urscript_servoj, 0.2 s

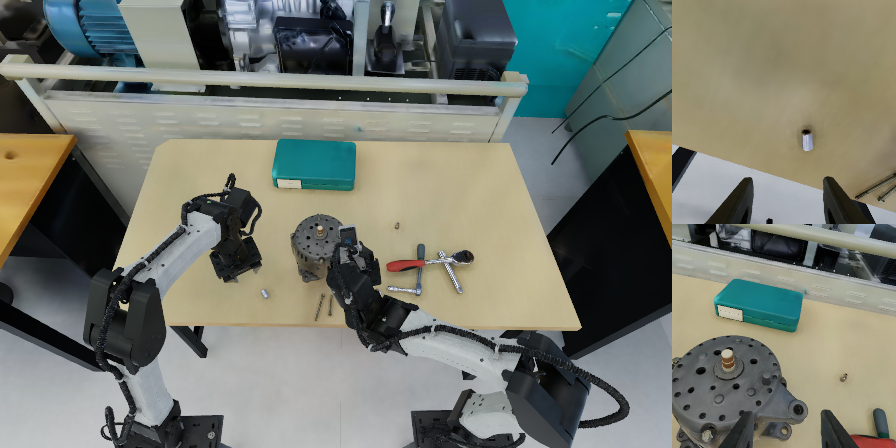R joints 53 81 48 7 47 11, 331 -75 210, 95 5 -30, 9 -99 14, 41. L joints -21 108 88 -68 4 -47, 332 172 94, 0 -8 -100, 44 -90 7, 43. Camera -99 -23 948, 56 -2 -83, -2 -100 1
servoj([0.9283, 1.4160, 0.8411, 0.1165, 0.8225, 0.1970]) # right
rq_move(143) # right
servoj([-0.3605, 1.8911, 1.5282, -1.1824, 0.0723, -0.8152]) # left
rq_move(139) # left

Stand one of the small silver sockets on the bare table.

servoj([0.8062, 1.3804, 0.9455, -0.0608, 0.7287, 0.2353]) # right
rq_move(140) # right
servoj([-0.4430, 1.9275, 1.5528, -1.1902, 0.0227, -0.9511]) # left
rq_move(141) # left
